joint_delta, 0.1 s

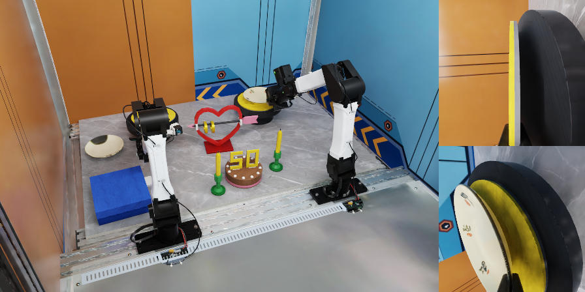R joints 7 100 64 -4 2 91, 479 -253 110, 75 5 -66, -66 -6 -75, 4. L joints -4 110 38 62 10 91, 479 250 108, 96 -22 -16, -16 3 -99, 7. Camera -760 404 920, 75 -26 -60, -33 -94 0

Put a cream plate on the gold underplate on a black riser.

R500502501493489496496 L504500496513514504493
